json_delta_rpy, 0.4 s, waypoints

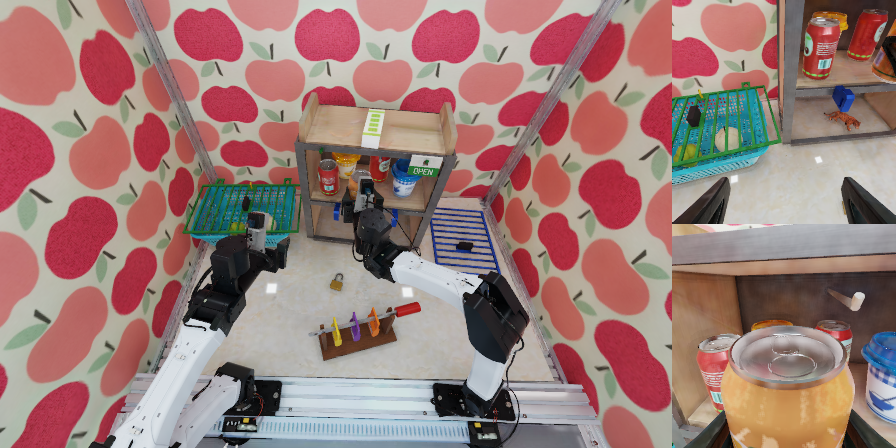R 466 1 315, 100 7 5, 7 -100 -1, 67. L 318 230 284, 91 -23 -34, -25 -97 0, 78. Camera -94 55 867, 62 1 -78, 2 -100 0

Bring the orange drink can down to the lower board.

{"right": {"position": {"x": 55.2, "y": 3.5, "z": -14.3}, "rotation": {"roll": -1.0, "pitch": 1.0, "yaw": 0.5}, "grip": 0.27}, "left": {"position": {"x": -0.2, "y": 0.1, "z": -0.1}, "grip": 0.85}}
